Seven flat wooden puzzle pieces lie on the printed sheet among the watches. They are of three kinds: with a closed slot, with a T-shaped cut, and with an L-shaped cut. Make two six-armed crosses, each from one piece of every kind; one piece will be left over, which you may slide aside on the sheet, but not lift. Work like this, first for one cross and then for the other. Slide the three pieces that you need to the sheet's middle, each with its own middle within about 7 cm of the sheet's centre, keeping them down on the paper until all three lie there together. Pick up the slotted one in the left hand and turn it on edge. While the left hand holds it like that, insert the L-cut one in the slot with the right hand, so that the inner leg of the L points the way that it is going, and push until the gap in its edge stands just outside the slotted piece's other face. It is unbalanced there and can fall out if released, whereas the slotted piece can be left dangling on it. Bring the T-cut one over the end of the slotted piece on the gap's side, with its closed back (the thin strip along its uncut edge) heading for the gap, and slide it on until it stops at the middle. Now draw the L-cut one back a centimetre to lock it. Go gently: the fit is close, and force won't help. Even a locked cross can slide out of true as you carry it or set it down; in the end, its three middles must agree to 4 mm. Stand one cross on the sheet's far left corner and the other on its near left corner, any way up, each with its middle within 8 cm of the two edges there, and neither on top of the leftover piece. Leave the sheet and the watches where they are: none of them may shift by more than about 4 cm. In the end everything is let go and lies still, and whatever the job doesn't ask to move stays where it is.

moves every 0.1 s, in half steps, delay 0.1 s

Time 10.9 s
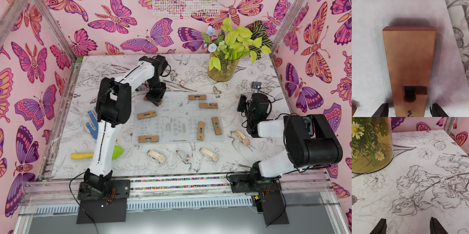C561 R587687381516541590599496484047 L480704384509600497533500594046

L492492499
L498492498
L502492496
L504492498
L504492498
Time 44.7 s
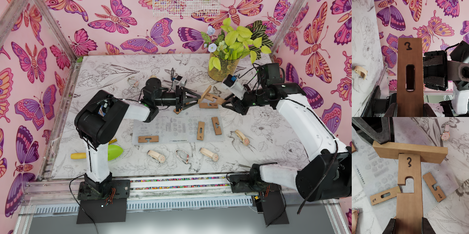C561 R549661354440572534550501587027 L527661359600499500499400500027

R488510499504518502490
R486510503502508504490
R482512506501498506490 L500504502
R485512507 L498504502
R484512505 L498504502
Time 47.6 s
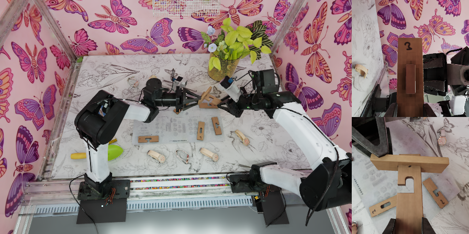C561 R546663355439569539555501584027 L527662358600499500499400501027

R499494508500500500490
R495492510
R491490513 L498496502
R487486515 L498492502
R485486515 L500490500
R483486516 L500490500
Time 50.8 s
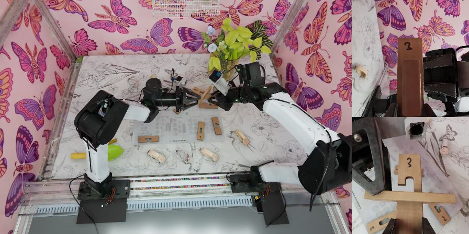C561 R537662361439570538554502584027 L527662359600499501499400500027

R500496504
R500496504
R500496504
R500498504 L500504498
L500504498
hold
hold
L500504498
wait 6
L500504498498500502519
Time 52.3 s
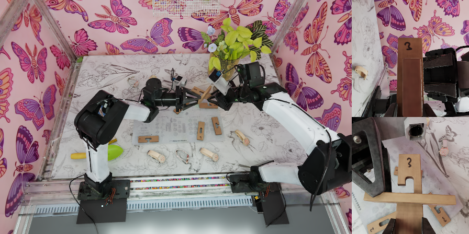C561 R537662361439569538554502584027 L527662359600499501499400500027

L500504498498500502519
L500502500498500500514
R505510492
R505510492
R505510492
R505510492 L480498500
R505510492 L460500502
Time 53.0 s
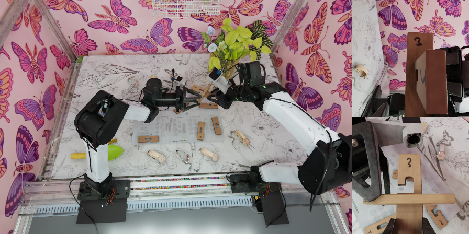C561 R536660363438568540554500584027 L527662359600499500499400501045

R505510492 L423502511502500502500
R503508494 L392502524504500504500
R503508494 L405518535520498520500
R505510492 L436520530541500535500
R505512484485506509490 L469524517559504549500
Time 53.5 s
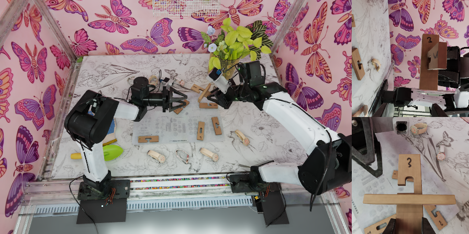C561 R536660363438567540554499584027 L512667361600507501507400503045

R506512475474512518490 L483532516567508556500
R503514470466516529490 L480554520568504564500
R505518463461518534490 L476570520566502570500
R501520462459518536490 L474572520567500572500
R499516464459518538490 L470562529571500572500
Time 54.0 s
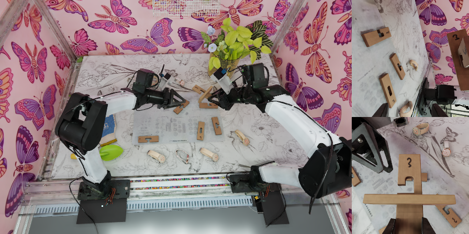C561 R537660360433564537560517578027 L510675362592539503538413470045

R497512468459518538490 L469550539575500572500
R497510468459518538490 L470540547576500570500
R497510468459518538490 L471532555578500569500
R497510468459518540490 L469528561578500569500
R497510468459518540490 L467528561578498569500
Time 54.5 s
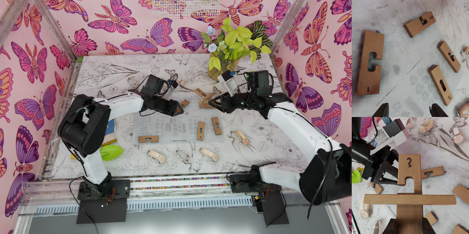C561 R537662355424556533562547563027 L507690362569571518565451442045

R497508470461518540490 L463530561578496567500
R497506470461518540490 L467516555561494549500
R498504472461518540490 L475496554543492528500
R498504474461518540490 L485480556531492511500
R498506476461518540490 L490478549522492504500
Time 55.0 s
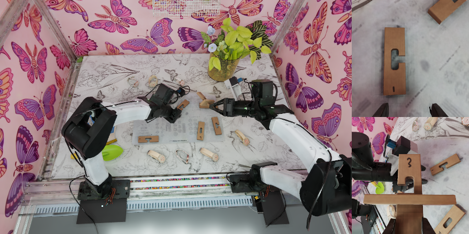C561 R537663350416544533554573542027 L504697363545581537571492430045

R498506476461520540490 L496478541518494502500
R500504476461520540490 L495480537516494501500
R501502484472514529490 L499482532514494499500
R499500494483508518490 L500484526510496497500
R500502500491504509490 L502488518506498497500
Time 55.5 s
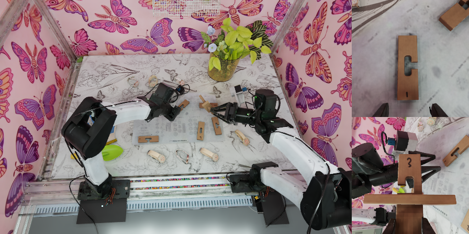C561 R537663346412532535540589520027 L503695367543579544573499431045

R500508500494502503490 L503492510
R502512498 L504496504
R502514498 L502502498
R502514498 L502504496
R502512498 L502506496
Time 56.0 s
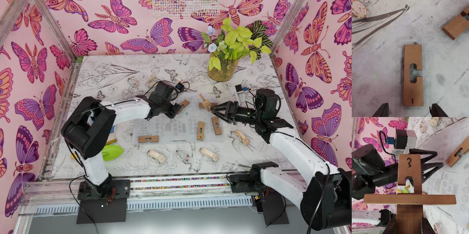C561 R537662346411530535538591518027 L503694370543577547573500432045

R502510498 L500506496
R500506500 L500504496
R500504500 L500502496
hold
hold
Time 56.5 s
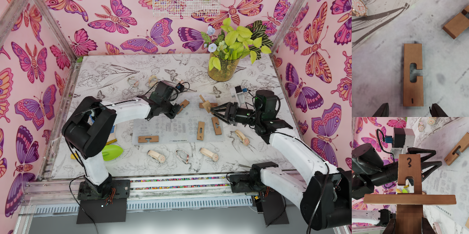C561 R537663346412531535538591517027 L503694370543578546573500432045

hold
L504514500
L508524501
L510530505
L510528505
L511518507
L509512507
L508512503
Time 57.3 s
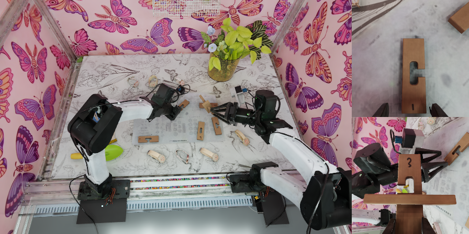C561 R537663346412531535538591517027 L503699370542579545573500432045

L506516501
L504520500
L504518498
L501516494
L499512492
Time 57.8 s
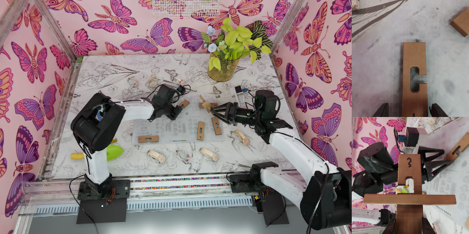C561 R537663346412531535538591517027 L504701371543578546573500432045

L499510492
L499510492
L499510492
L499510492
L499506494
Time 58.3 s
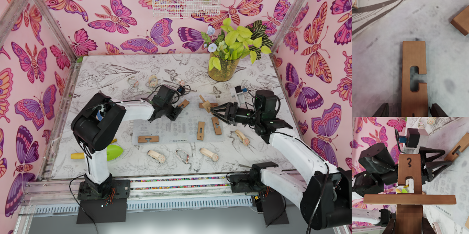C561 R537663346412531535538591517027 L504701371543577546573500432045

L500504498
hold
hold
hold
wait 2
L500500500500498500469
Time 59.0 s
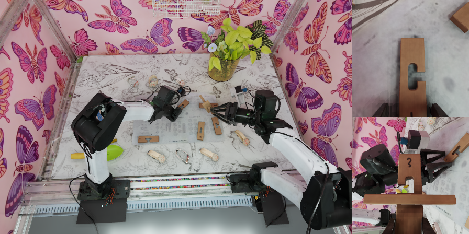C561 R537663346412531535539591517027 L504702371543578546573500432045

L500500500500498500469
L500500500500498500484
L500500500500500500488
L500500500500500500488
L500500500500500500488
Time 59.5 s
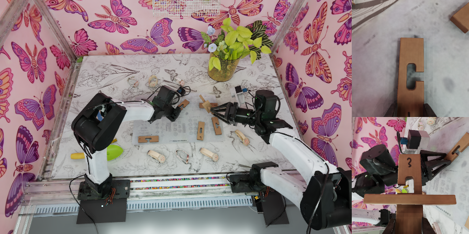C561 R537663346412531535539591517027 L504702370543578546573500432027

L500470500
L500438500
L503396494497506494490
L507354491497512488490
L511324489498518482490
L513320483496522480490
L506332473492524481490
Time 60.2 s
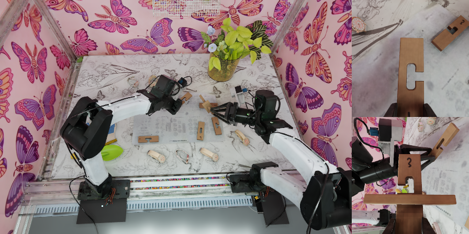C561 R537663346412531535539591517027 L507683371549575544571496429027

L501344466488526483490
L504354453486530483490
L507356445486530483490
L518386426488530483490
L524414410488530481490
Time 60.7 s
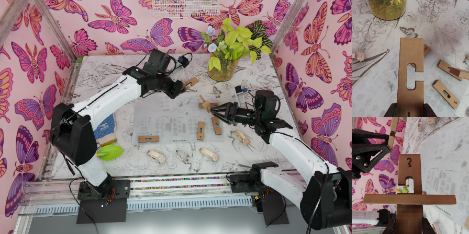C561 R537663346412531535539591517027 L510655369562570535560485422027

L524440408490526483490
L532456411492526483490
L529468419493522485490
L526476429493518485490
L521474442497514484490
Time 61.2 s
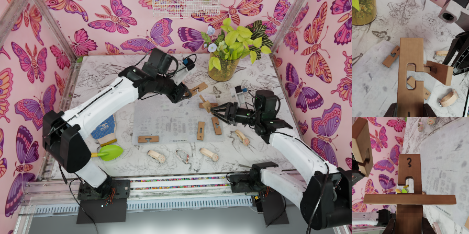C561 R537663346412531535539591517027 L515649355571567522548477415027

L520468452499510484490
L517462462503510484490
L513460471503508486490
L510468477503506488490
L510474481503506488490
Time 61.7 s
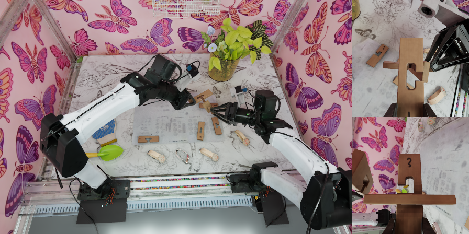C561 R537663346412531535539591517027 L519649349574565517543473414027

L510480481503506490490
L512480481503506490490
L511478483503506490490
L507476487503506490490
L503474490503504490490
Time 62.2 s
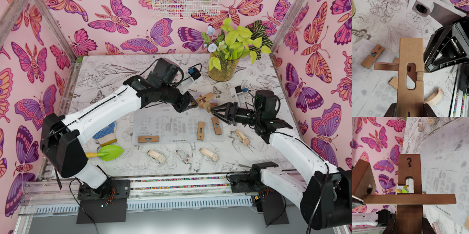C561 R537663346412531535539591517027 L521651347575564516542472414027

L501474490503504492490
L501474490503504492490
L499474488503504492490
L499474490503504494490
L499480492503504494490
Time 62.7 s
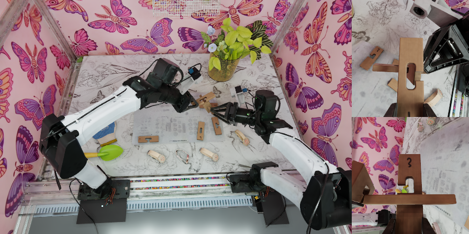C561 R537663346412531535539591517027 L521650347576563515541471413027

L502488498
L502496500
hold
hold
hold
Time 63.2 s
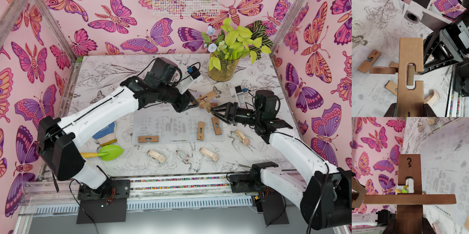C561 R537663346412531535539591517027 L521647345579560515539471412027

L502506504498500500490
L507512505
L510516505496500500490
L511520507
L511526507
L511530507494500503490
L508530505494500503490
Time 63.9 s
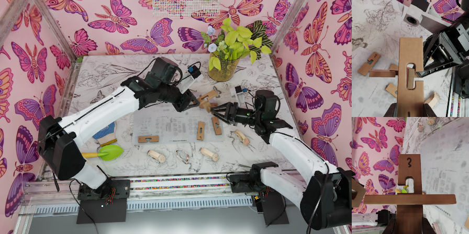C561 R537663346412531535539591517027 L522647346579559515538471412027

L506528503494500503490
L506526503494500503490
L506522503494500503490
L504522504494500505490
L504522502494500505490
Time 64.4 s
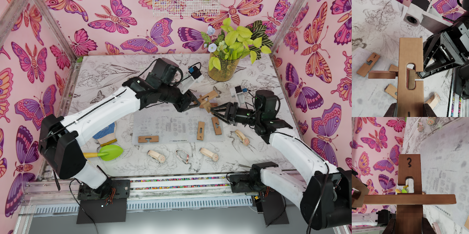C561 R537663346412531535539591517027 L523648346580558514537471412027

L504522502494498505490
L502516502
L502510500
L500506500
hold
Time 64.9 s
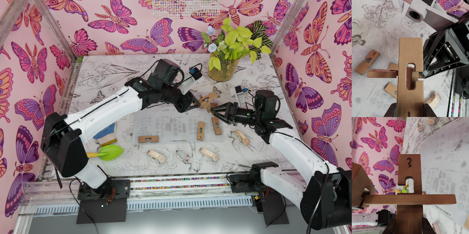C561 R537663346412531535539591517027 L523650347579560513538469413027

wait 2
L500504496
L501506492
L501508488
L501508486500500500490
L495508486
R500496502 L489508487
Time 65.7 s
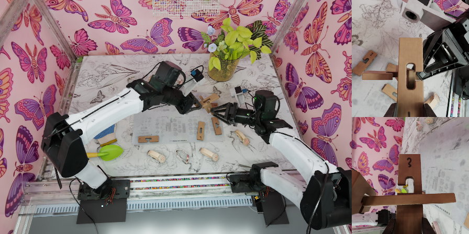C561 R537664345412532535539591515027 L524651345580559513537469413027

R500494502 L487508487
R498494502 L485510485
R498494502 L485510487
R498494502 L487508487496500504490
R500494502 L487508489496500504490
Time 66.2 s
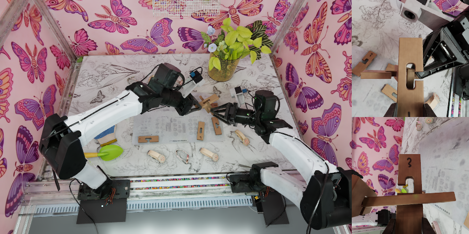C561 R537664345412532535539591515027 L524652345580558514537469412027

R500494502 L487508489496500504490
R500496502 L487508489497500506490
R500496500 L487508489497500506490
L489510491495500507490
L489512491494500505490
L491512493496500504490
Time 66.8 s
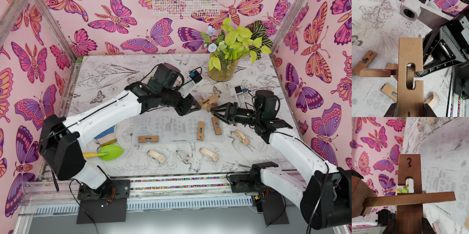C561 R537664346412531535539591516027 L524651344580558514537469412027

L493512495
L496510496
L498508498
L498510498
L498508498
L498508498
L498508498
L498508498
L498508498
L498506500
L500506500
L500504500
L500504500
L500504500
L500504500
L500504500
L500504500508498505490
L502506498517494509490
L504506496525492512490
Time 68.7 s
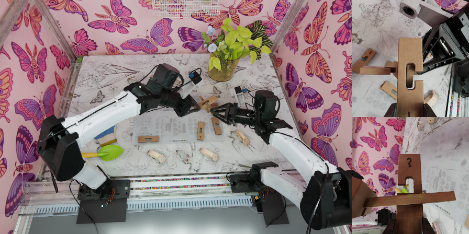C561 R537664345412532534539591516027 L523652344579559514538470412027

R498496502 L501504494531492513490
R498492502 L502502496533492515490
R498492502 L502502496533492515490
R498492504 L502506498528492502490
R498492504 L502510500527494488490
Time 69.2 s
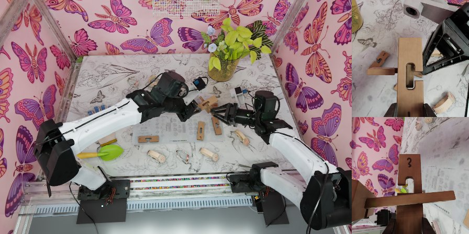C561 R538665345412532535539591515027 L524653343574562528543489411027

R498492502 L504512502524498476490
R498494504 L504512504522498474490
R498494504 L504506504514500481490
R498494504 L507504505509500489490
R498494504 L509502507503500494490
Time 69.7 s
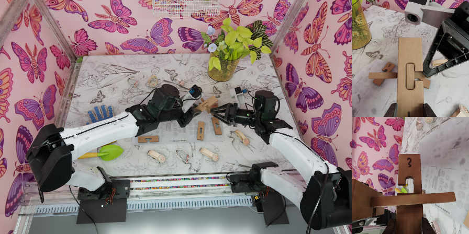C561 R537664345412532534539591516027 L524656343579547539545498411027

R498496502 L508504505
L506508503
L506504501
R502504500 L504496500
R502506500 L504492500
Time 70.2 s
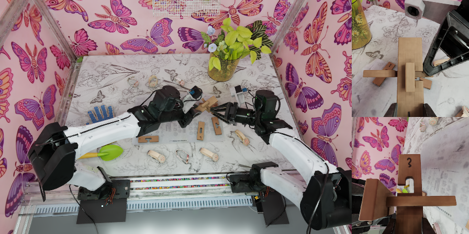C561 R537663345411530534538591519027 L525658344579547539545498411027

R502506502 L502492502
R504508502 L502494502
R504508502 L502494500
R504508500 L504494498
R504508500 L502496498
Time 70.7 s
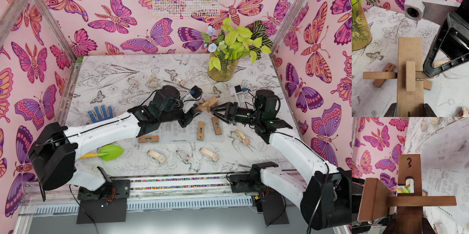C561 R537662345411530534537591519027 L525657344579547539545498411027

R502508500 L502496500
R502508500 L502496500
R502506502 L502494500
R502506502 L502494500
R502506502 L502494500
R502506502 L502494500
R502506502 L502494500
R502506502 L502494500
R502506502 L502494500
R502506502 L502494500
R502504502 L502494500
R502506502 L502494500
R502504502 L502494498
R502504502 L502494500
R502504502 L502494500
R502504502 L502494500
R502504500 L502494500
L502494500
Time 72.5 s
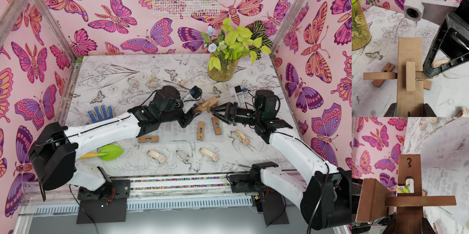C561 R537663345411530534538591518027 L525657344579547539545498411027

L505500506498502496490
L507504509495502494490
L509504509495504494490
L509506507
R498498496 L508508505
R496496496 L510512505
R495496494 L509516507498500498490
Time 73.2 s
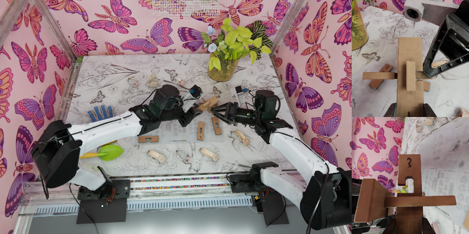C561 R538664346412532536540590516027 L526658345581546536543495410027

R493496495502494504490 L507514505
R493494493502494504490 L505512506
R493496493502494504490 L501508508
R493496493502494504490 L501506508
R493498493 L499506508
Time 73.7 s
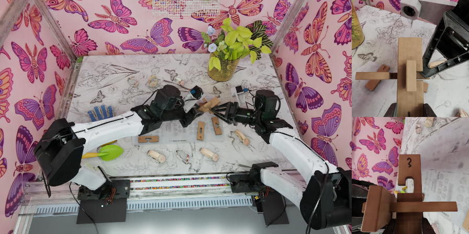C561 R538664346413532537540590516027 L527660344582545534541494409027

R495498492 L499508508
R495498492 L499506508
R495498492 L499506508
R493498493 L499506506
R495496492 L499506506
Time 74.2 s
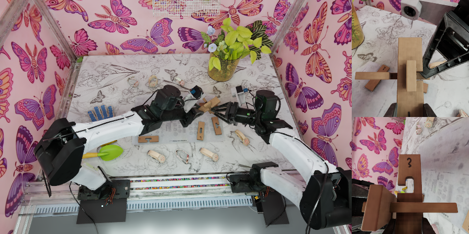C561 R538664347413532537539590516027 L527660344582545534541493409027

R495496494 L497504506
R495496494 L496504504
R495496494 L498504502
R495496494 L498504502
R498496496 L496504502
R498496496 L498504502
R498498496 L498504502
R498498496
R498496496
R498498496
R498498496
R498498496 L498500498
R498498496 L496498496502498502490
R498498498 L493494495
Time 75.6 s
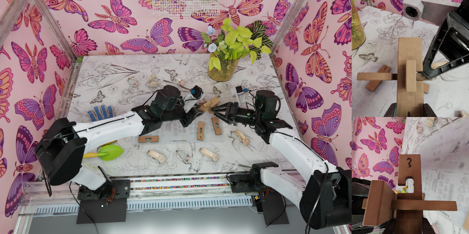C561 R538664346412531536539591516027 L527660345582545535542494410027

R498498498 L491492493
L493490493
L495490492
L495490492
L495490492
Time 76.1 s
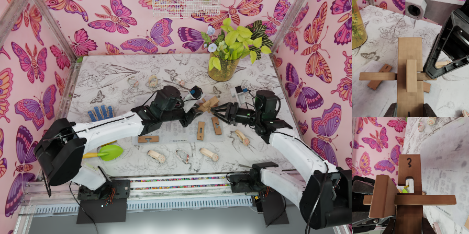C561 R538664346411530535538591517027 L527660345581545536543494410027

L495490492
L497490494
R502502504 L498492496
R505502506 L500492496
R505502506 L502492498
R505502508 L502494498
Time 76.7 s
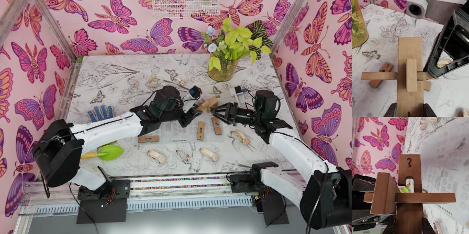C561 R537663345411530533537591517027 L526660345581546537544494410027

R505502508500506496490 L502494498
R505502508500506496490 L502494498
R505502508500506498490 L502494498
R505502508500506498490 L504494500
R505502508 L502494500
R505502508 L504494500
R505502506 L502494500
R505502506 L502494500
R504502504 L502494500
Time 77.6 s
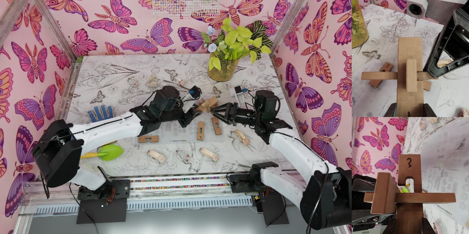C561 R537663345411530534537591518027 L525660345581546537544495410027

R502502504 L502496500
R502504504
R502504504 L502496500
R502504504 L502496500
R502504502
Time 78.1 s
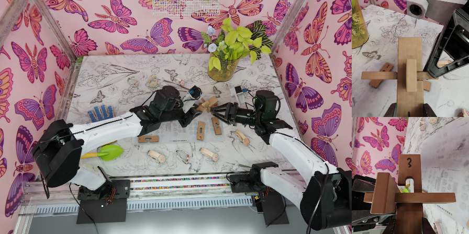C561 R537663345411530534537591517027 L525660345581546537544495410027

hold
L502500502
L501504506
L501508508
L501512512500502502490
L503512508
R500504500 L503512508
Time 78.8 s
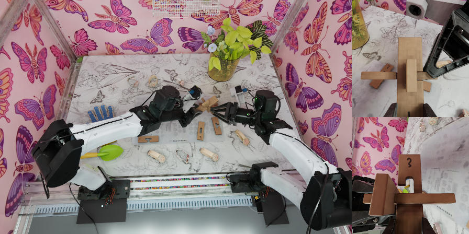C561 R537663346411530535538591518027 L526660345581545537544496410027

L503512508
L503512508
L503512506
L501510506
R498500496 L500506504
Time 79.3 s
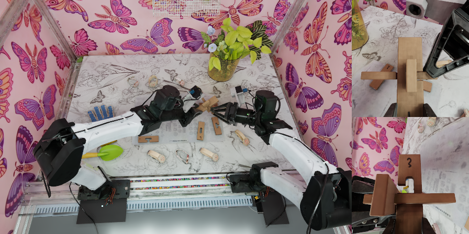C561 R537664346412531536539591517027 L526660346581545537543496410027

R498498496 L498504502
R498498496 L498504502
R498498496 L498504502
R498498496 L498504502
R498498496 L498504500
R498498496
R498498496
R498498496
R498498496
R498498496
R498498496
R498498496
R498498496
R498498496
R498498496
R500498496
R500498498
R498498498
R498498498
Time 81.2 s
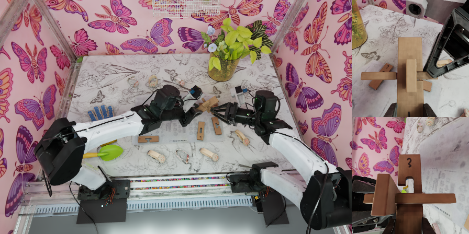C561 R538664346412531536539591516027 L526661346581546536542495410027

hold
L498500502
L498500502498500500490
L498500504
L499500506
L499500506
L499500506
L499500506
L499500506
